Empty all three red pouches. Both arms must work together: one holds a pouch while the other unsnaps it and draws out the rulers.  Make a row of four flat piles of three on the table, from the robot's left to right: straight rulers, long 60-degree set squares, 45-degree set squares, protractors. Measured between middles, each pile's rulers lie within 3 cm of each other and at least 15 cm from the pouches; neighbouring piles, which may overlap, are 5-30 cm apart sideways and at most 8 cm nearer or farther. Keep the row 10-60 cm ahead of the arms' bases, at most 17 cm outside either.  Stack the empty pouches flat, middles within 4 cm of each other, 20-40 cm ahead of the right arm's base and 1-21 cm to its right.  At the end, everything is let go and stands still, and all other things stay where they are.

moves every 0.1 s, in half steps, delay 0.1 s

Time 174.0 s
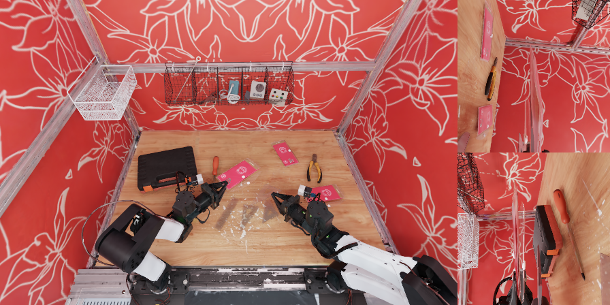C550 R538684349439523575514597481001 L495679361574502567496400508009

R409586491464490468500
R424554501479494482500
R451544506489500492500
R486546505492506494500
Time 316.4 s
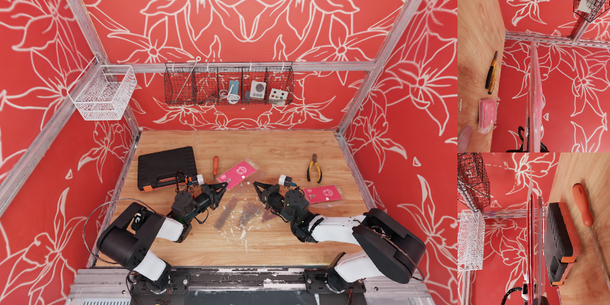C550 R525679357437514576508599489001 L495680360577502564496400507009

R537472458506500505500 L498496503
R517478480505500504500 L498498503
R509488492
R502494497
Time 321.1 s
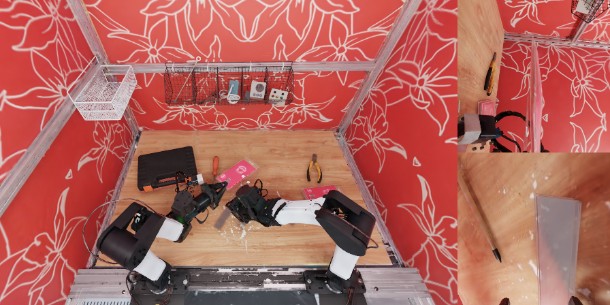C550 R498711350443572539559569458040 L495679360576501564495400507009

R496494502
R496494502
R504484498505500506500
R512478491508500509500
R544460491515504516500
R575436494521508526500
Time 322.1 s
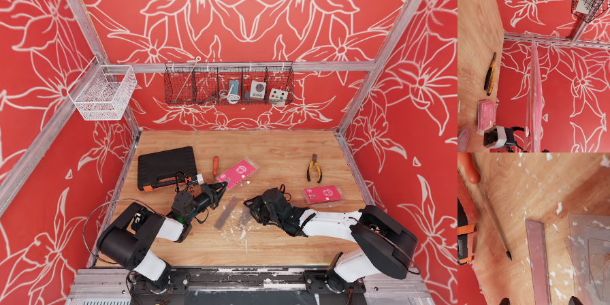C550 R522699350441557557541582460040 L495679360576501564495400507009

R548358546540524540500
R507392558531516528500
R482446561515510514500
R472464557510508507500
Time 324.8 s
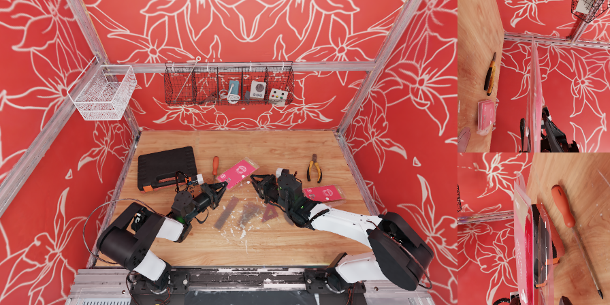C550 R520678365440533572521594474025 L495679360576501564495400507009

R498514503498500499490
R498514503498500499490
R498514503498500499492
R496514502498500499494
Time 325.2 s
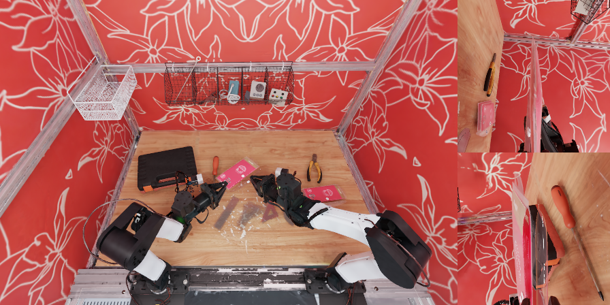C550 R520678366440533572521594474010 L495679360576501565495400507009

R498512503498500499495
R499508502498500499495
hold
hold
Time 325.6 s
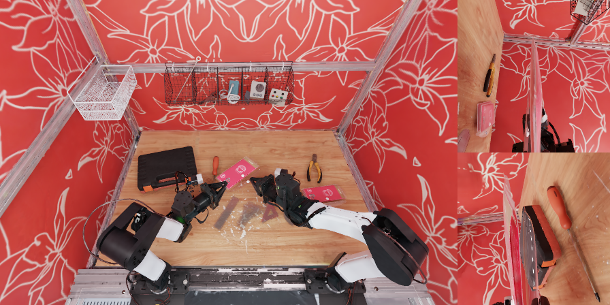C550 R520680366440534572521594473001 L495679360576501565495400506009

hold
R496502495501496498500 L501502498500502500540
R493502492501492498500 L501502498500502500540
R511510496498492496500 L502502497500504500533
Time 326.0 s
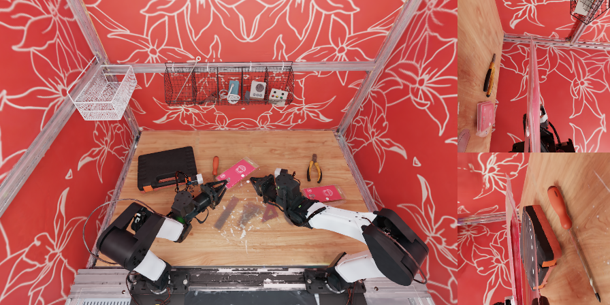C550 R520679366440534572521594473001 L495679360576501565495400506048

R528518499495492494500 L505502496499504502512
R574530491489500492500 L489510494498498503506
R613542480484506488500 L475516494495492506500
R642552457479510484500 L472524477494490511500
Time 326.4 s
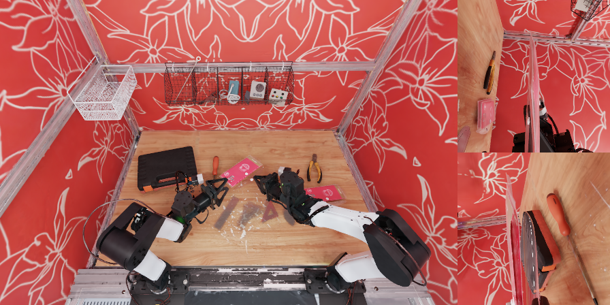C550 R530681368443536573520593470001 L495679360577500564496400506059

R649554445478510486500 L473534462492488514500
R647560438476508485500 L489544452490490517500
R645566434474508485500 L504548448490490520500
R641566436474508485500 L512550447489492522500
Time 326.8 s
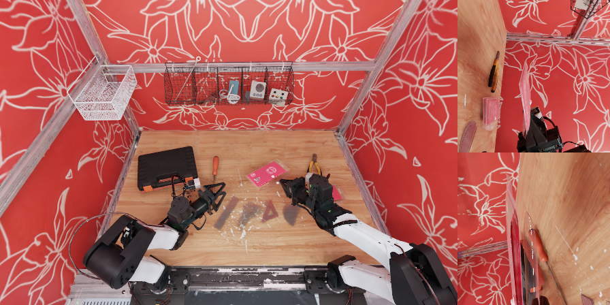C550 R554683365453541579519591464001 L494679353576503565499400505059

R638566436475506486500 L510552450489488524500
R638568439477508488500 L507550450490490523500
R637566441476508489500 L510550447492492521500
R635558447479512492500 L508544453493494520500
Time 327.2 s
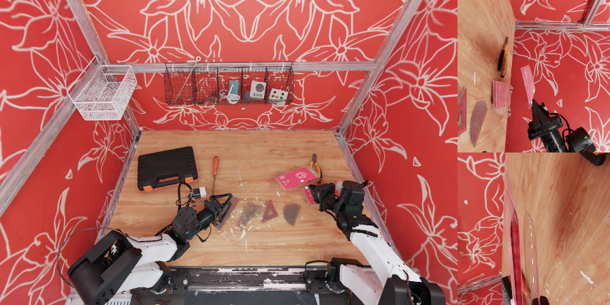C550 R587688360473549583516587453001 L500681341577508563507400505059

R635546457483514492500 L510538457495498516500
R616540469489512494500 L498532479496494512500
R598534479494510495500 L489534494494492511500
R548538486 L483534502494490511500
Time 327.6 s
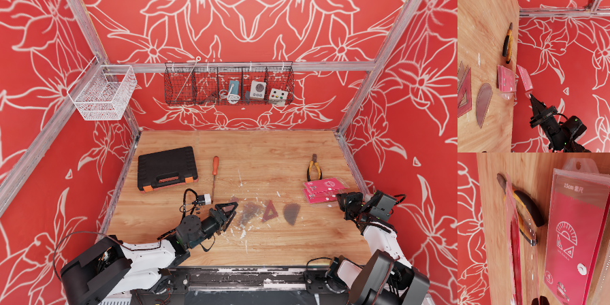C550 R613697354490558581509581443001 L503682336579510561510401504059

R512538494500492500500 L485532504493492510500
R486536495502488501500 L486530502494494508500
R477546488498490506500 L487526500494494508500
R472538484495490506500 L490522500495496506500
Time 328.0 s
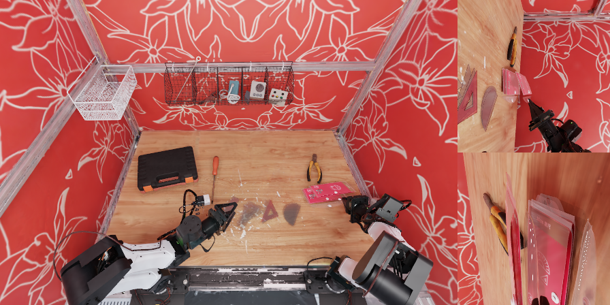C550 R616701354490559580510581442001 L503683336577512562511401506059

R477524488498492506500 L493514500496496505500
R480510490499492504500 L497506500
R480510490499492504500
R478512489498494506500
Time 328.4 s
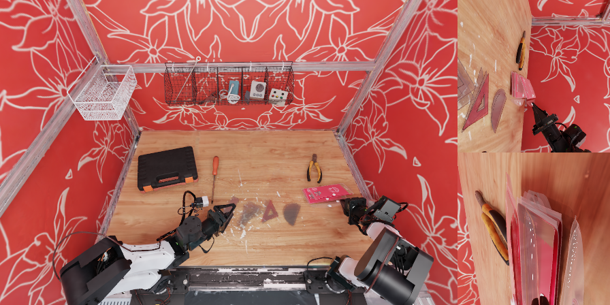C550 R615704354489560580510580441001 L501686336575516564514401508059

R478512489498494506500
R481512488498494506500
R488508493
R491504496
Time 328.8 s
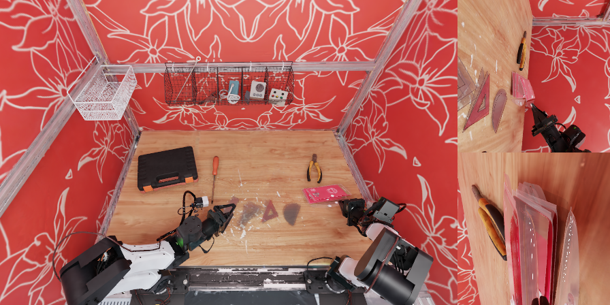C550 R613705353486559579510581442001 L501686336575516564514401508059

R494504495
R496504495
R498504496
hold
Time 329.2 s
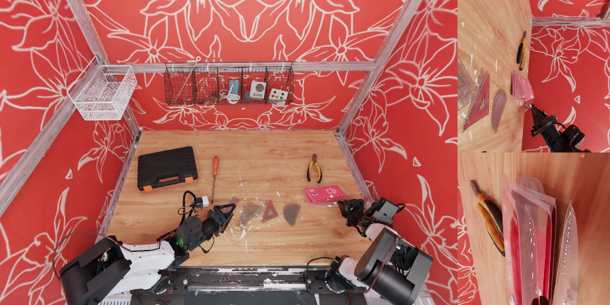C550 R613705352485560579510580441001 L501686336575516564514401508059

hold
hold
R503500500500502500524
R502500501500502500524
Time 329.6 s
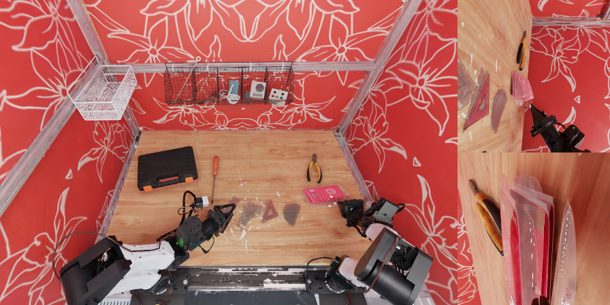C550 R612705352485560579509580441005 L501686336575516564514401508059

R502498501500500500516
hold
hold
hold
